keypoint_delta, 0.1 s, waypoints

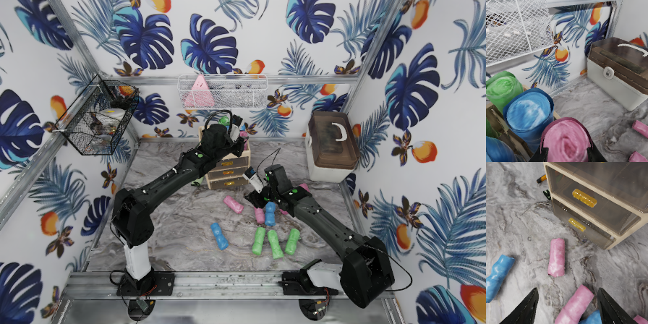R 33 716 415, -56 69 45, 65 2 76, 61. L 0 579 590, 57 31 76, 80 1 -60, 26. Camera 886, 0 78 62, 100 0 0

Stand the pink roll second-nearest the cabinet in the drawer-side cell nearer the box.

R478512503523528482531525486 L499505498479498516520499485
